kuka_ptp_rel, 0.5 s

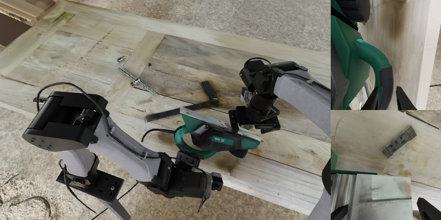R joints 32 108 90 -73 3 13, 298 -131 108, 0 -5 -100, 33 -94 5, 92. L joints -82 96 41 -7 -46 25, 171 8 41, 76 -21 -61, -62 -1 -78, 27. Camera -118 -1 705, 55 20 -81, 34 -94 0

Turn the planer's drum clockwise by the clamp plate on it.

R: PTP_REL {A1 0.10, A2 1.10, A3 2.28, A4 -2.23, A5 -0.12, A6 0.00}
R: GRIP(92.0)
L: PTP_REL {A1 0.02, A2 -0.22, A3 -0.11, A4 -0.09, A5 0.00, A6 0.03}
L: GRIP(26.5)
